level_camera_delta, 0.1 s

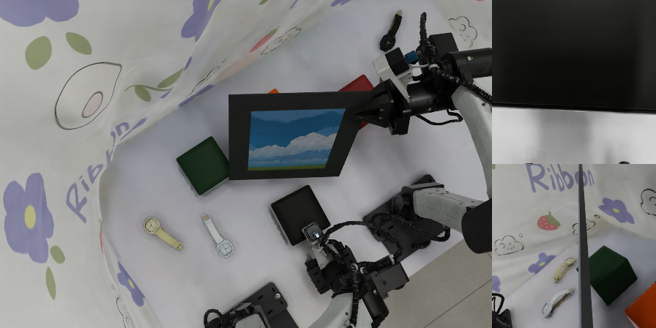R 187 708 173, -97 15 -17, -7 50 86, 3. L 165 934 -103, -19 93 32, 86 0 51, 45. Camera 977, 0 99 11, 100 0 0

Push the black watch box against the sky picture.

R464493484523478509497 L496509510504504503499
